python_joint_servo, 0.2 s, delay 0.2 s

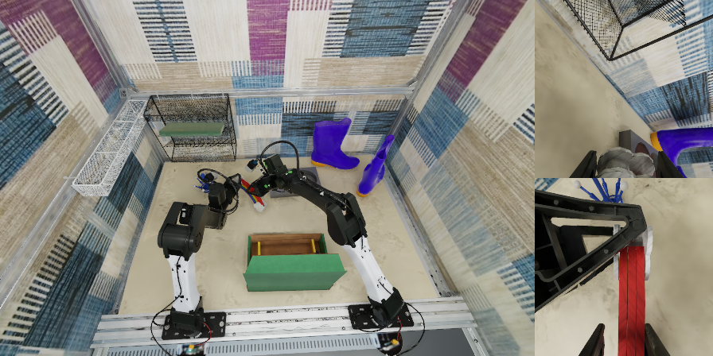R joints 35 142 124 -28 -27 -1, 482 118 89, 24 72 -65, 77 -55 -32, 30. L joints -10 119 55 55 8 -61, 533 185 98, 93 -31 -18, 1 -48 88, 46. Camera -104 67 878, 63 -2 -77, -4 -100 -1
right.servo_j([0.604, 2.478, 2.172, -0.492, -0.473, -0.015])
right.gripper.move(0.030)
left.servo_j([-0.177, 2.083, 0.956, 0.956, 0.136, -1.072])
left.gripper.move(0.046)

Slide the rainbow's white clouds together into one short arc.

right.servo_j([0.600, 2.481, 2.160, -0.540, -0.477, -0.043])
left.servo_j([-0.188, 2.135, 0.924, 1.055, 0.130, -1.060])
left.gripper.move(0.020)
